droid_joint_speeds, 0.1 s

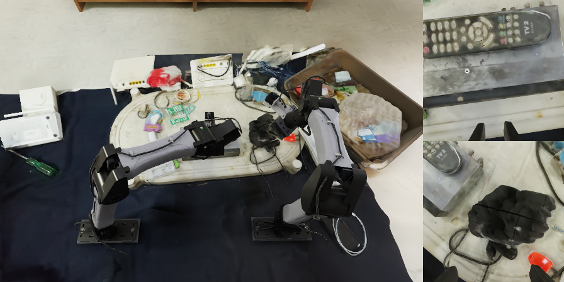R joints -9 87 76 -61 -21 -51, 337 -296 171, 33 33 -89, 71 -71 0, 67. L joints -61 116 103 -61 -20 -57, 273 -55 133, 43 -4 -90, -3 -100 3, 19. Camera -115 -49 916, 46 -1 -89, -1 -100 1

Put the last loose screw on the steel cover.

[0.00, 0.00, 0.00, 0.00, 0.00, 0.00, 0.26, 0.02, 0.00, -0.03, 0.02, 0.04, 0.04, 0.79]
